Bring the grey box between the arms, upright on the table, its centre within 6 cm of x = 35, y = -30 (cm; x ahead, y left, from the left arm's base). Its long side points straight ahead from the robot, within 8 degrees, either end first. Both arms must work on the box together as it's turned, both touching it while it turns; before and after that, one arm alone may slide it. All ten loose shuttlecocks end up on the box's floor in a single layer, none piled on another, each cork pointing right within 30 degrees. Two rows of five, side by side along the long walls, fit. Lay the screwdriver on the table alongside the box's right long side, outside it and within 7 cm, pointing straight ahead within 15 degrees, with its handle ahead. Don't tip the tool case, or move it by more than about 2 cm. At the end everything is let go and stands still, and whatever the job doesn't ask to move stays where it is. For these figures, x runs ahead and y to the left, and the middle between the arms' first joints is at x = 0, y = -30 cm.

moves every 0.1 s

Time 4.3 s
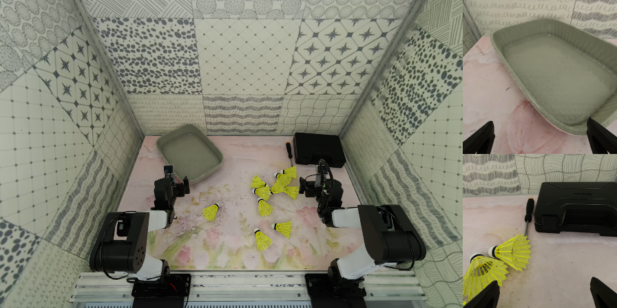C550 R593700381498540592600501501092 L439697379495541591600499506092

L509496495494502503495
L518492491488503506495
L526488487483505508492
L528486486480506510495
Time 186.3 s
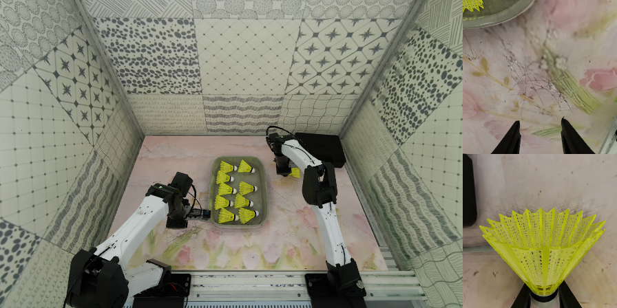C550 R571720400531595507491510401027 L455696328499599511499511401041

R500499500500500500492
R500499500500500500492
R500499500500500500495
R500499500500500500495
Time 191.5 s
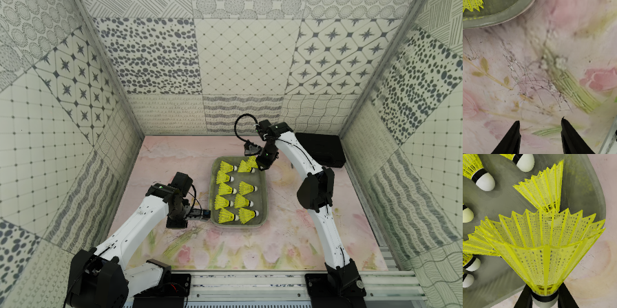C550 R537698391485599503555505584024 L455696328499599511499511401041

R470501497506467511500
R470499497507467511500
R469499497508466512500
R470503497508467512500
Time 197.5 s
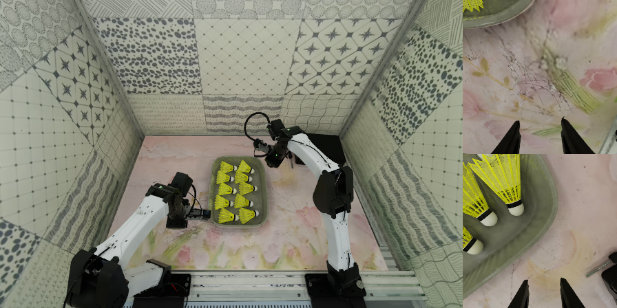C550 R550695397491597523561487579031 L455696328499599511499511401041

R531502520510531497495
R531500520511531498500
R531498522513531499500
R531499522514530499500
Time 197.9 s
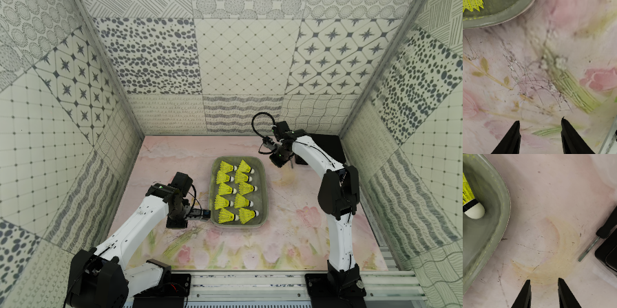C550 R559697400501595530579481558028 L455696328499599511499511401041

R531499522515530500500
R531500523516530500495
R532500523516530501495
R530501523517528501500
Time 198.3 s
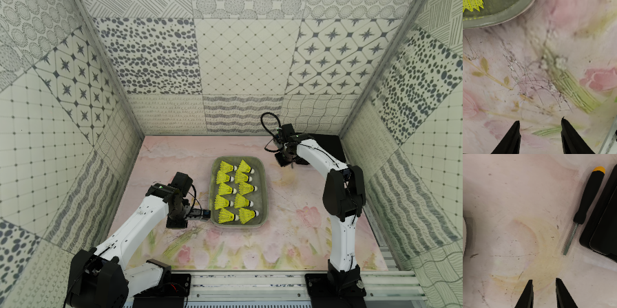C550 R568699404510592538591477533023 L455696328499599511499511401041

R527500522516525501500
R523499520515521501500
R515496518513516501500
R513496515512513501500
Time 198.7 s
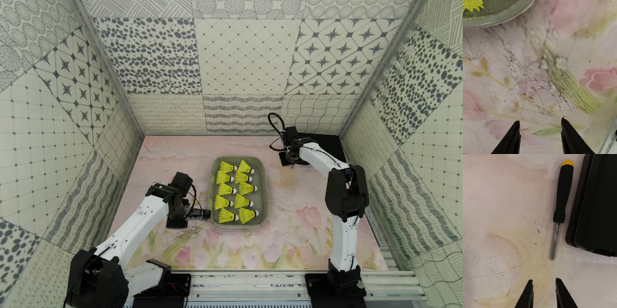C550 R574702407516589544596476515023 L455696328499599511499511401041

R512496514510511500500
R512497513510511500500
R513498512509510500500
R513500511509510500500
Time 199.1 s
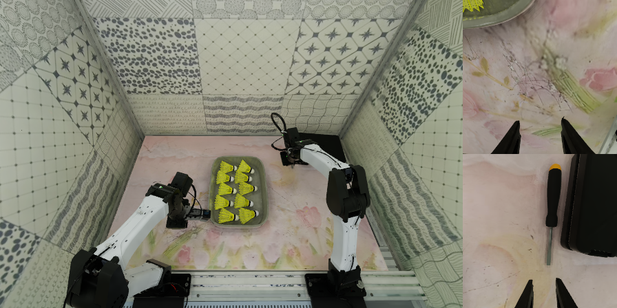C550 R576703408518586547597477507023 L455696328499599511499511401041

R512499511508510500500
R510496511508509499500
R508494510507507499500
R507496508506505499500
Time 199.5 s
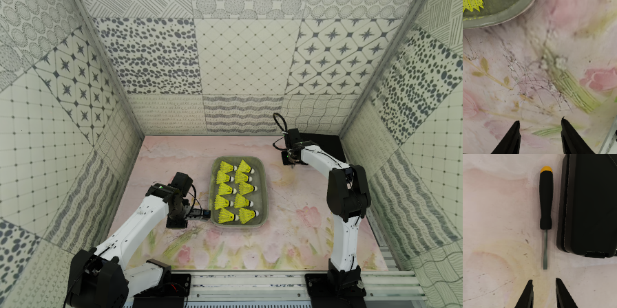C550 R577703409519585549597477501023 L455696328499599511499511401041

R506496506505504499500
R506496506504504498500
R505494507504504498500
R505494507504504498500
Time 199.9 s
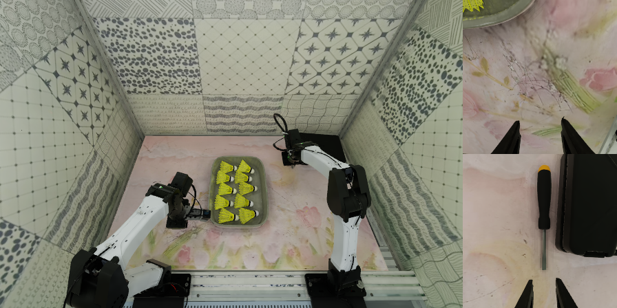C550 R578704409520585549597477500023 L455696328499599511499511401041

R504494507504503499500
R502495506503502499500
R501496504
R500497503
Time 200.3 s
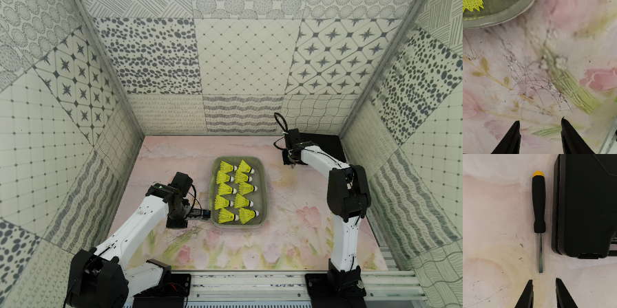C550 R579703410523583551597476497023 L455696328499599511499511401041

R499498502
hold
hold
R499502500
R499502500
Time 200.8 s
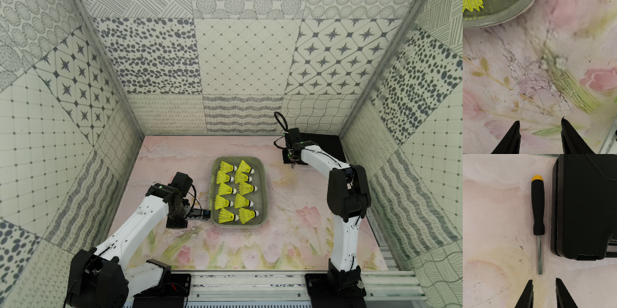C550 R579702411523582552597476496023 L455696328499599511499511401041

R499502499
R500503499
R500504499
R499503499
R500503499
R500503499
R500503499
R500503499
R500503499
R500503499
R503516503499500500495
R505527507499499500495
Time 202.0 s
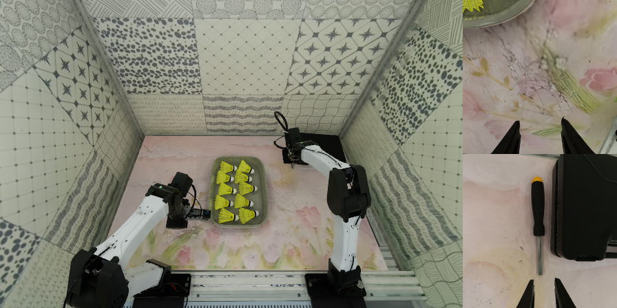C550 R579702412523582552597476496020 L455696328499599511499511401041

R506531508
R506535507
R505533505
R503529505
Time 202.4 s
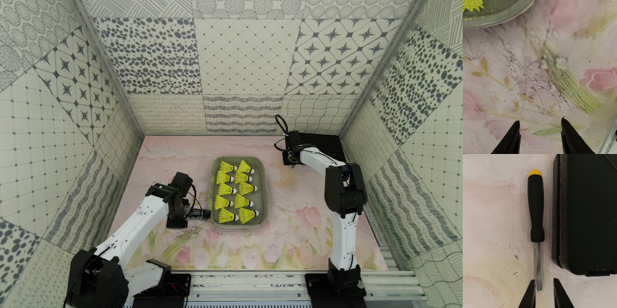C550 R581709414523582552597476495019 L455696328499599511499511401041

R502526504
R501520502
R501518501
R501518501
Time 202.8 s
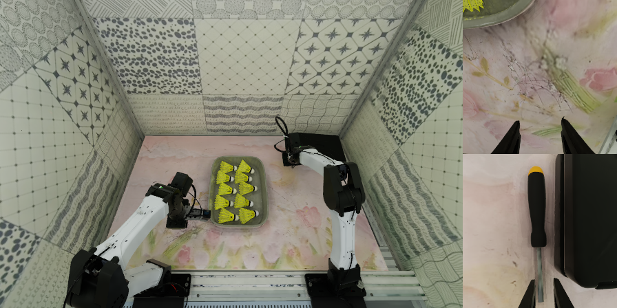C550 R582712416523582553597476495019 L455696328499599511499511401041

R502521501
R503523500
R503522500
R502519499
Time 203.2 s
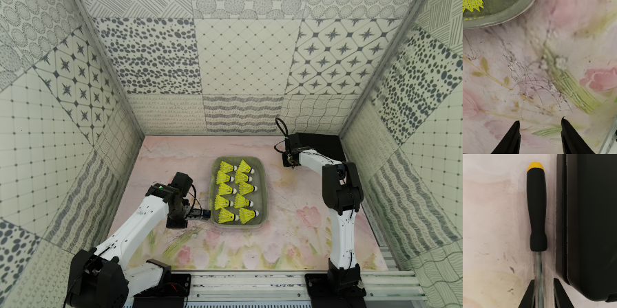C550 R582715417523582553597476495019 L455696328499599511499511401041

R501517499
R500515498
R500514497498499501493
R501513496498499501493
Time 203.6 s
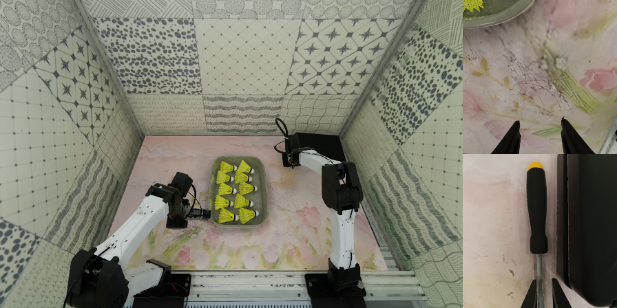C550 R582716417523582553597476495014 L455696328499599511499511401041

R501513496498499500490
R501512496498499500492
R500508498499499500495
R500505499
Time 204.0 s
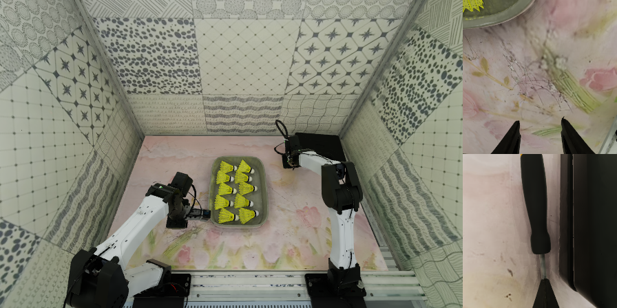C550 R583718417522582553597476496000 L455696328499599511499511401041

R500503499
R500503499
R500503498
R500503498
R500503498
